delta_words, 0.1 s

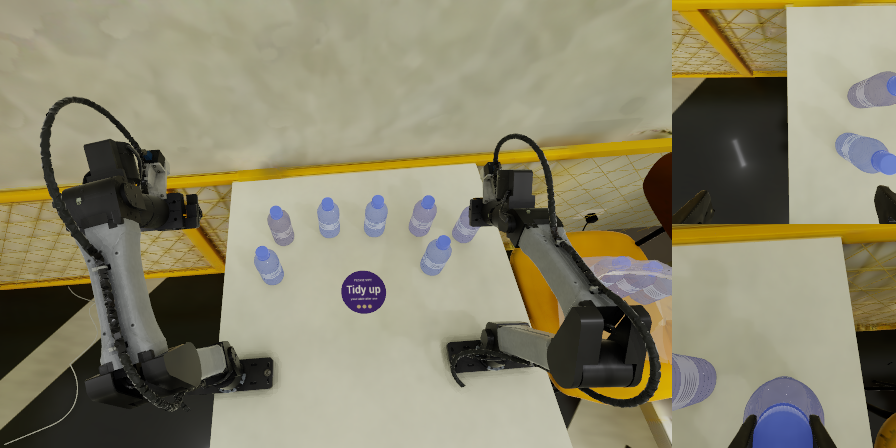R 341 767 477, -1 78 63, 100 0 2, 30. L -341 604 367, -4 89 46, 100 0 9, 93. Camera 919, -2 87 49, 100 3 0

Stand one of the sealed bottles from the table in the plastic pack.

R right 1 up 11 near 1 tipaway 0 close 30
